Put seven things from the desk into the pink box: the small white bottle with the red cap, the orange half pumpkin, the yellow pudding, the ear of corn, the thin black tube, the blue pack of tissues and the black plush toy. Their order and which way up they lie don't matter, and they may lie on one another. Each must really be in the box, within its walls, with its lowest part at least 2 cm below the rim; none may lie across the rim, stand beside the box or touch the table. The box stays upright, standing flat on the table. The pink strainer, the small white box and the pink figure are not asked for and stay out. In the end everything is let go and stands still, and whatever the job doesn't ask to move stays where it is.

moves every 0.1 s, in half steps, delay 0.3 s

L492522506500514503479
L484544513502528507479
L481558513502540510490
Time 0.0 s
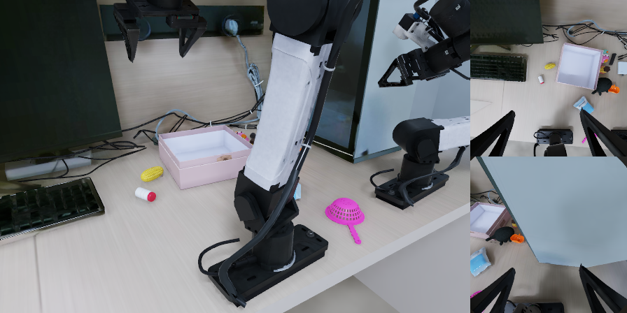C524 R591538443453554570582498557092 L466520402475590535581500558092

L484556513504548511500
L487552515507554513500
L490552518509556515500
L490554518509558515500
L491552521509558515500
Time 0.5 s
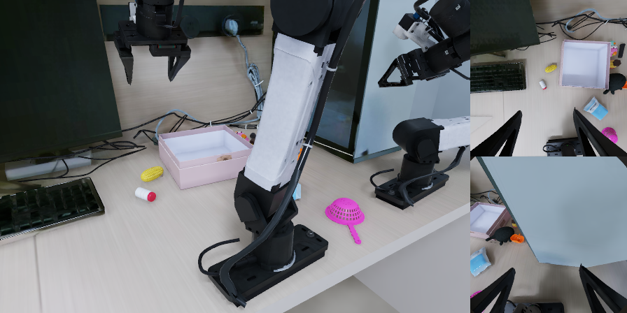C524 R591538443453554570582498557092 L461532404478590539590503544072

L488554521508558512500
L487560523507560511500
L485566524507560511500
L485566524508560512500
L485562524508558512500
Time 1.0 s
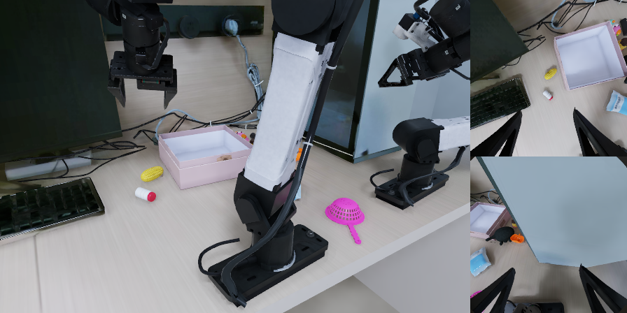C524 R591538443453554570582498557092 L456545408484587547598510514072

L485562524508558512500
L485562524510558513500
L484564523511558512500
L487560523510554510500
L489552522510550510500
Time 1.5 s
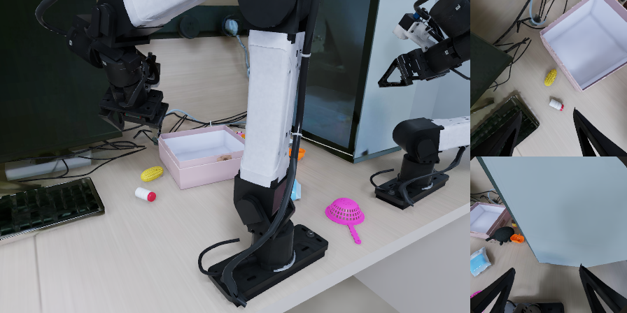C524 R591538443453554570582498557092 L452560412495585552597517481072

L491536521511542512500
L492524519512534510500
L492516519512526507500
L493512518511520506500
L495508516509516505500
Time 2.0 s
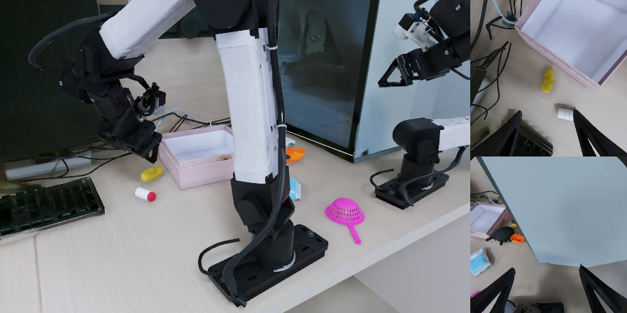C524 R591538443453554570582498557092 L449574415507585552586521454072

L495506516509516505500
L496506517510514503500
L495506519510514503500
L498504519509514502500
L499500517507510501500
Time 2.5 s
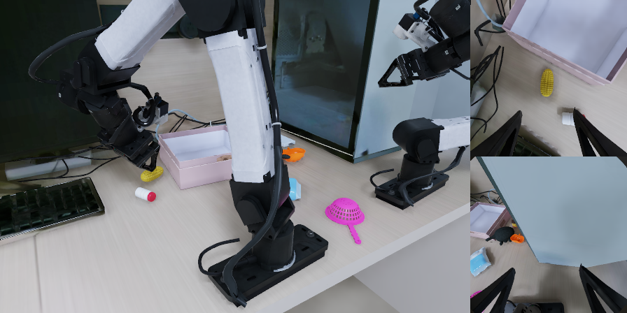C524 R591538443453554570582498557092 L449578416510584553580525446072

L497494516509508502500
L494488513509506502500
L496488515509504502500
L496488515509504502500
L496488515508504499500
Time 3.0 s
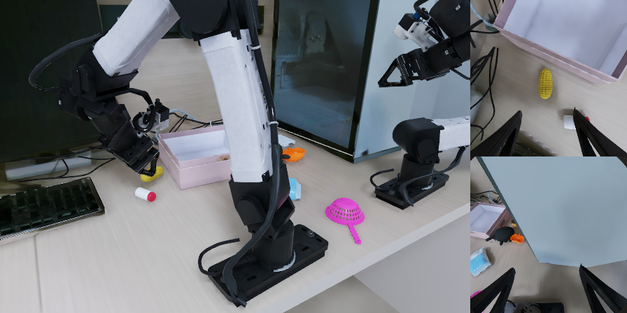C524 R591538443453554570582498557092 L449581416511584553578525442072

L497488513508504499500
L497488513508504499500
L497488513507504501500
L497488513508502499500
L497488513508502499500
L497488513507502501500
L497488513507502501500
L497488513507502501500
L496488512507502501500
L496488512507502501500
L497488510506502499500
L497490510506502499500
L496488512507502501500
L496488512507502501500
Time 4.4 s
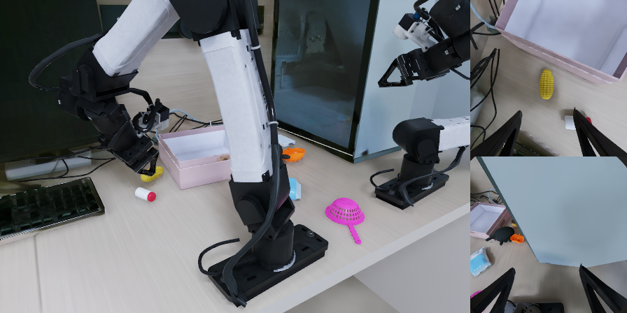C524 R591538443453554570582498557092 L448581417511584553577526442072

L497490510506502499500
L497490510506502499500
L497490510506502499500
L497490510506502499500
L497490510506502499500
L500510526501502496495
L504528537498500493495
L510540539495498491500
L508528525494496492500
L502522517492494494500
L496518517493494496500
L496522517493494496500
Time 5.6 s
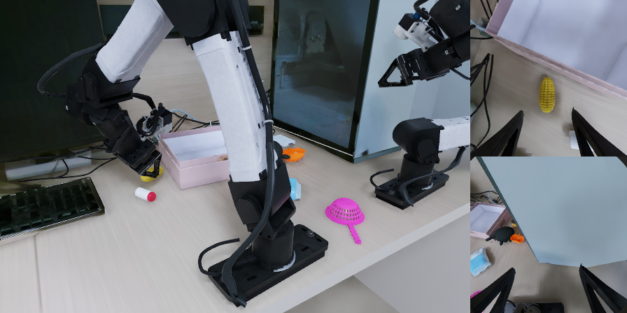C524 R591538443453554570582498557092 L450585422516584552577523440067

L497522513493494496500
L496518512493494499500
L494516511493494499500
L494514511493494499500
L495516509493494499500
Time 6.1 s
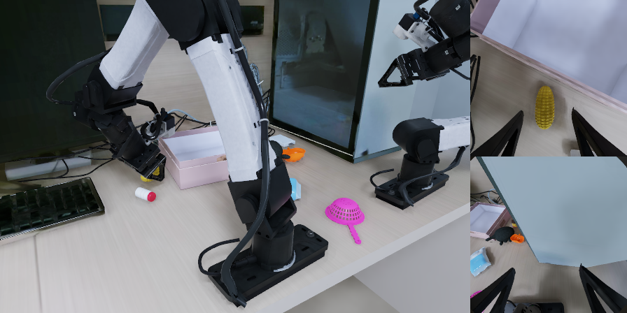C524 R591538443453554570582498557092 L452590425519584550578518440067

L494514508494496501500
L493510505496496502500
L490504502496496502500
L492502501496496502500
L492502501
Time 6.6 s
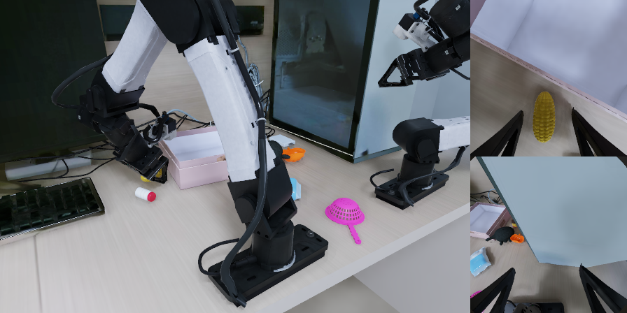C524 R591538443453554570582498557092 L453592427520585549579515440067

L493504499
L494504501
L496504499
L496504499
L494504498
L494504498
L494504498
L494504498
L494504498
L496502499
L496502499
hold
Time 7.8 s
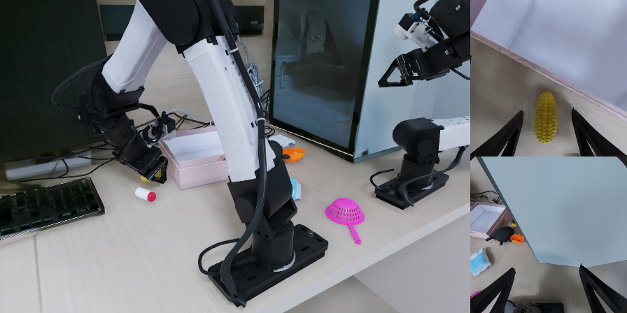C524 R591538443453554570582498557092 L452592427520585549579515441067

hold
hold
hold
L500502500499500502460
L500502500499500502460
L502502501500500500460
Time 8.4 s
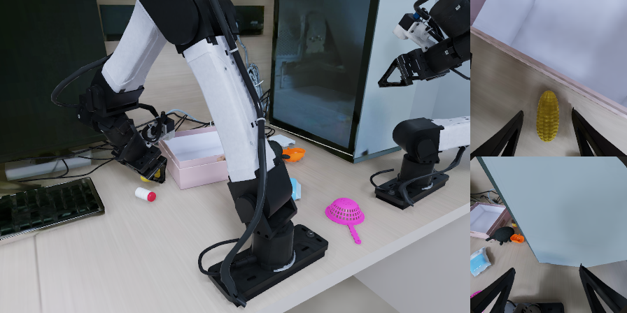C524 R591538443453554570582498557092 L451592427519586548580515442067

L502500501500500500472
L503500500500500500480
L503500500500500500482
L503500500501500498482
L503500500501500498482
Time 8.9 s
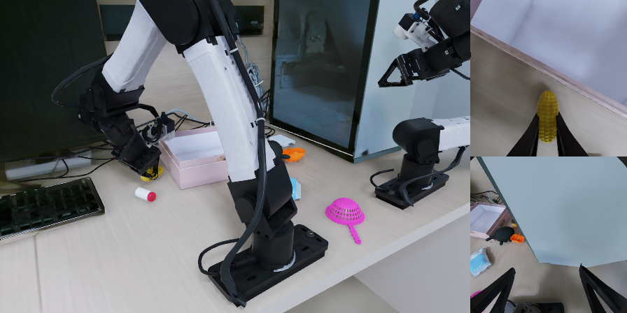C524 R591538443453554570582498557092 L451593427518586547580515442019

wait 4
L487470507
L471440513
L465396515503494503490
L469370513505486504490
L488356511504476501490
L495334519505468504490
L519366534506468505490
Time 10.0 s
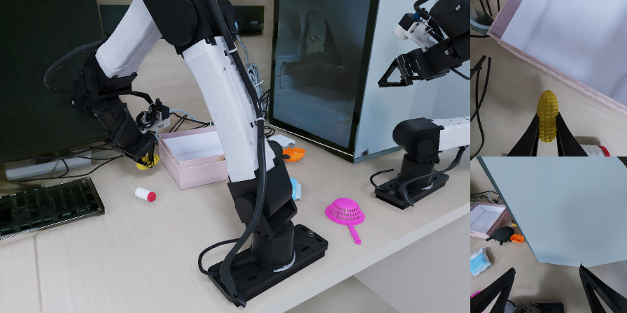C524 R591538443453554570582498557092 L449584428521587545581510442019

L543412545506470505490
L567454547501472498490
L552478525497476495490
L553492517495474493490
L555498521497472497490
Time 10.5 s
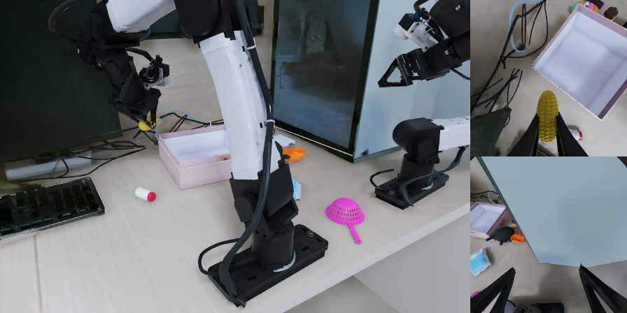C524 R591538443453554570582498557092 L453562435514586550588512455019

L570500528497472497490
L557494518498476496490
L551494516498474496490
L553496520498472499490
L565498527498470499490
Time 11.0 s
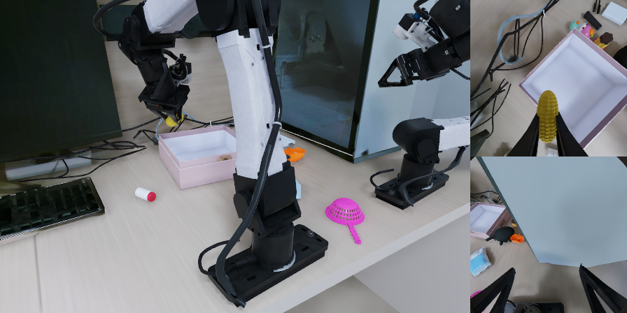C524 R591538443453554570582498557092 L466564444512586549593507465019

L553496520498476499490
L544502518498472499490
L545508524500470500490
L554514529498470499490
L542510519497474497490
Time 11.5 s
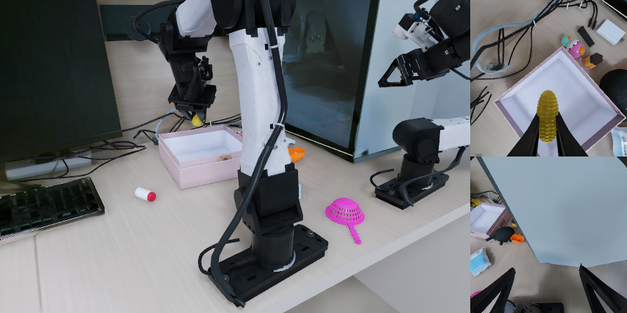C524 R591538443453554570582498557092 L479566451509587549597504475019

L519536508497472497490
L506566502497470497490
L507588495493472496490
L509578489488478496490
L503564490491484498490
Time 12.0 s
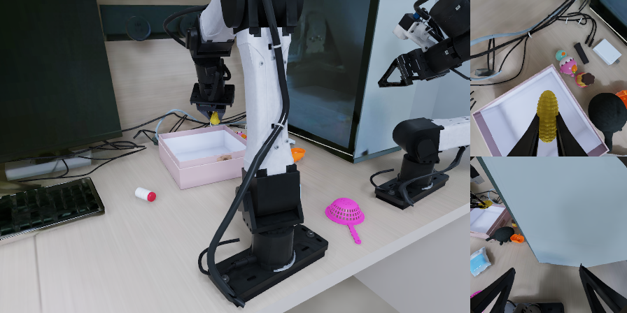C524 R591538443453554570582498557092 L488569459504585552599503488019

L497550495496488502490
L496550492496490502490
L499548489493492502490
L499542489494494501490
L498534490496496502490
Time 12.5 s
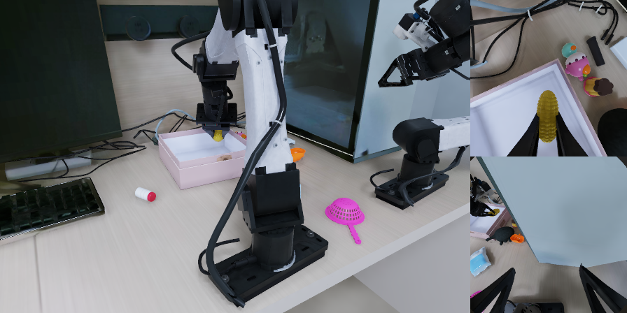C524 R591538443453554570582498557092 L490581460501586551600500498019

L498530490496496502490
L497530487496496502490
L499530489496496502490
L499530489495496503490
L499524489495496503490
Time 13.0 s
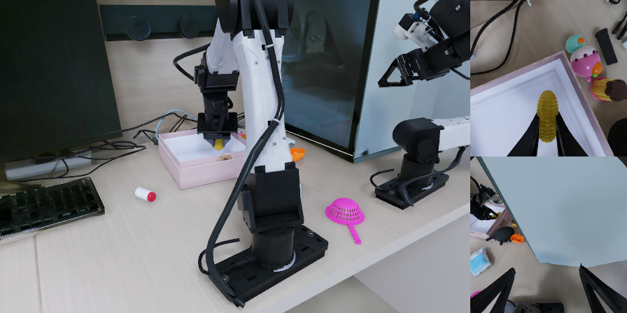C524 R591538443453554570582498557092 L490587461501586550600499500019

L497518487
L496512489
L496512489
L496512489
L497512487
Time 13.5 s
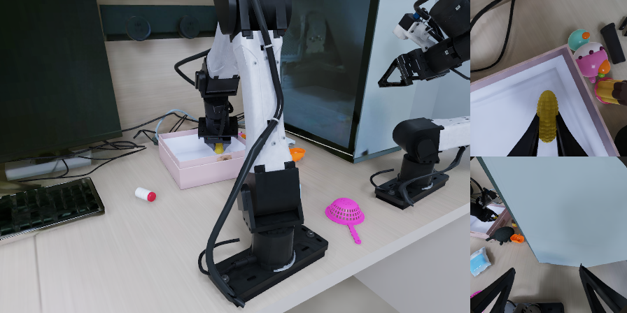C524 R591538443453554570582498557092 L490590461501587549600499501019

L496510489
L497510487
L497510487
L497510487
L496510489
L497510487
L496508492
L498506493
L498506493
L498506493
L498506493
L498506493
L498506493
L498504496
hold
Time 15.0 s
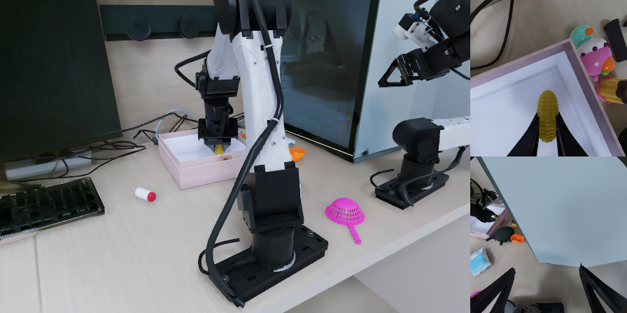C524 R591538443453554570582498557092 L490591460500587549600499502019

hold
hold
L500498500500500500517
L500498500500500500517
L500498500500502500514
hold
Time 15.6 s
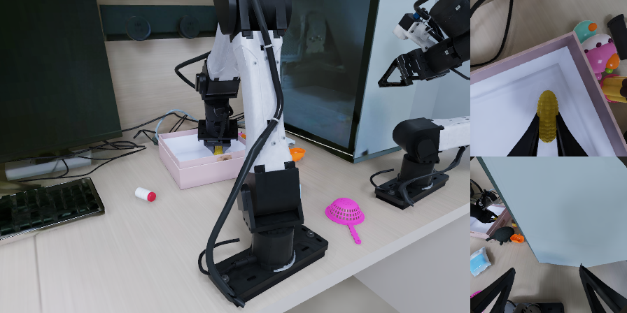C524 R591538443453554570582498557092 L490591460499588548600500503020

hold
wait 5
L497472510
L495446519
L492396532503492503500
L490356538506484505500
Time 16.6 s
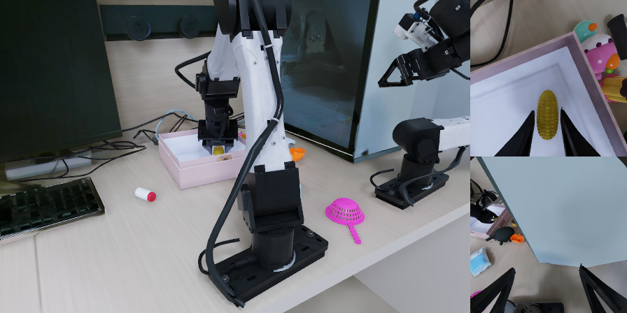C524 R591538443453554570582498557092 L490592459499588547600500503034

L509336530505472504500
L524324530506462505500
L547368525508458506500
L560418518508458506500
L568460502502458504500
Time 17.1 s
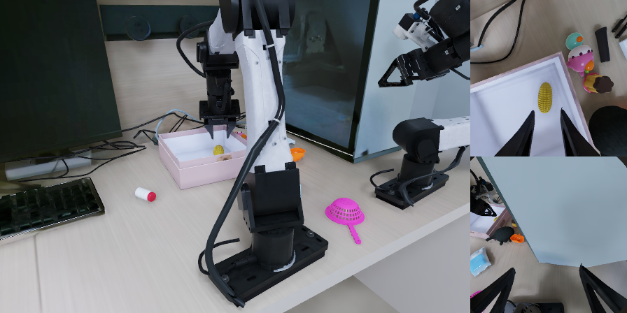C524 R591538443453554570582498557092 L492576459498593536600499508035

L546468501503464503500
L543476507506464502500
L549488506503464503500
L559500504500464503500
L551504508502468501500
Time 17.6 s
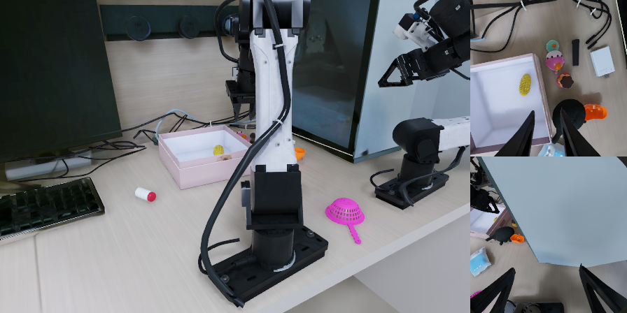C524 R591538443453554570582498557092 L507567459490595531597502525035

L528518513502470501500
L510522519502472501500
L504524521502476501500
L504518521503480503500
L507510523506486502500
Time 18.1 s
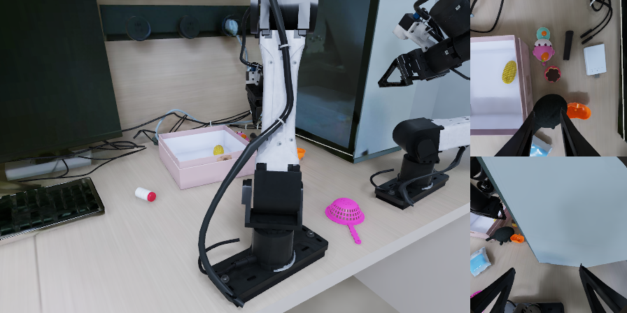C524 R591538443453554570582498557092 L518570458486596525592504538035

L505504525506488502500
L504504524506488502500
L504504521506490502500
L504506521506490502500
L504504521506490502500
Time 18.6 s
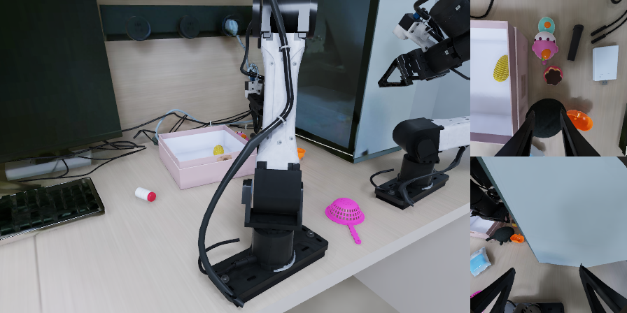C524 R591538443453554570582498557092 L519576459483596521589505546035

L502500520506492502500
L502494520506494502500
L500490518506496502500
L500490518506496502500
L499490517506496502500
